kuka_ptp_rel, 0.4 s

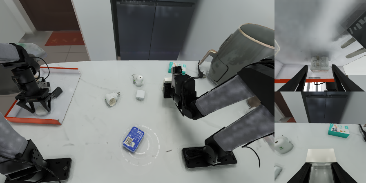R joints 24 89 15 47 22 10, 336 -224 59, 90 0 -45, 0 -100 1, 47. L joints 14 112 72 -71 -3 11, 245 385 28, -38 -2 -93, 4 -100 1, 64. Camera -84 -2 563, 60 -8 -79, -9 -100 4

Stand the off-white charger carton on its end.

R: PTP_REL {A1 0.12, A2 0.40, A3 -0.16, A4 0.91, A5 0.12, A6 -0.22}
R: GRIP(65.1)
L: PTP_REL {A1 0.05, A2 -0.33, A3 -0.34, A4 0.37, A5 -0.02, A6 -0.06}
L: GRIP(47.5)
